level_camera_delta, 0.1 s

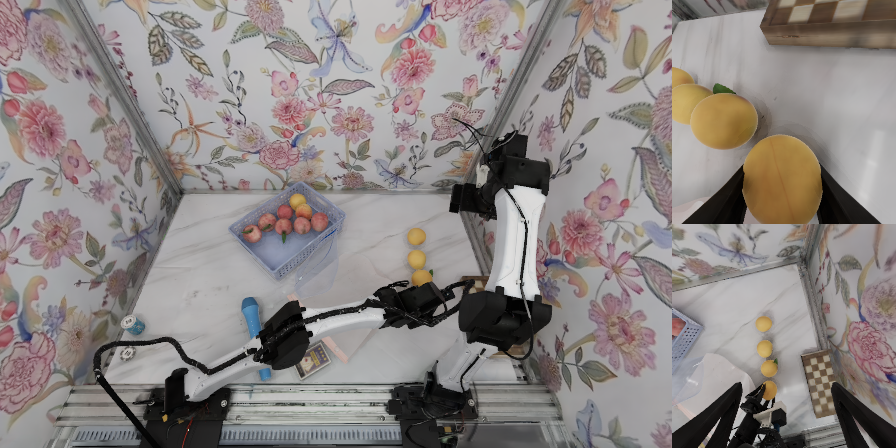R 344 563 513, 10 88 46, 98 0 -22, 92. L 250 847 393, 47 75 47, 35 33 -88, 56. Camera 880, 0 77 64, 100 0 0

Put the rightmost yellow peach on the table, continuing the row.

R500500500500500500501 L500500500500500500487
